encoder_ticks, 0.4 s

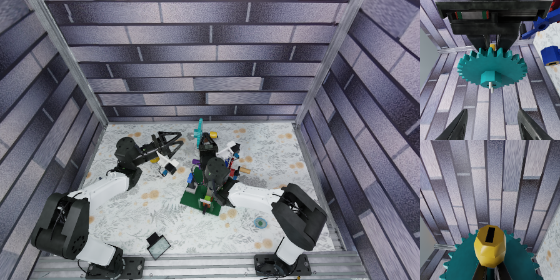R joints 50 95 53 53 42 84, 385 -29 308, 99 11 13, 13 3 -99, 11. L joints -15 87 48 46 48 92, 374 74 306, 44 -89 8, 15 -1 -99, 60. Camera -115 -36 903, 63 -1 -78, -2 -100 0
2615,3129,2651,2647,2530,3003,11,1878,3043,2598,2577,2592,3091,60

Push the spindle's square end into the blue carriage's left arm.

2615,3127,2646,2651,2520,2996,0,1868,3071,2618,2599,2609,3128,60
